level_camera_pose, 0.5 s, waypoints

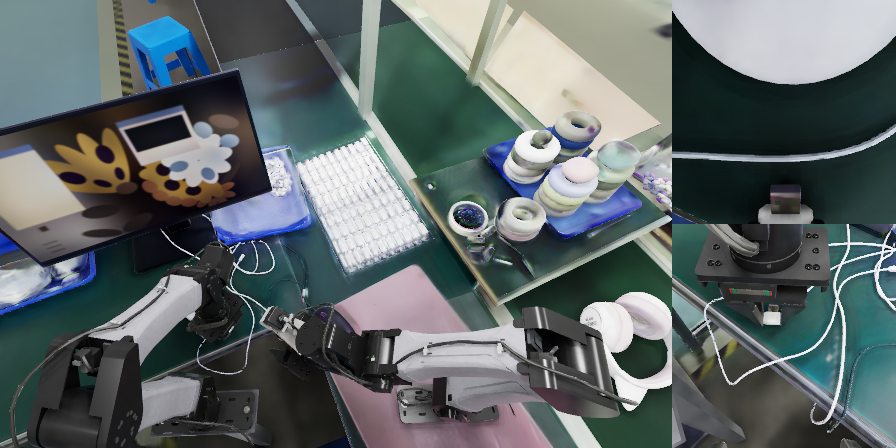R -116 716 218, -74 57 37, 45 0 90, 53. L -260 815 274, 0 100 0, 49 0 87, 23. Camera 834, -1 82 57, 100 1 0
R471679305426557537545500590053 L435704318500600500549500587023

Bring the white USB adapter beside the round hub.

R471679305426557537545500590054 L435700319500600500549500587038
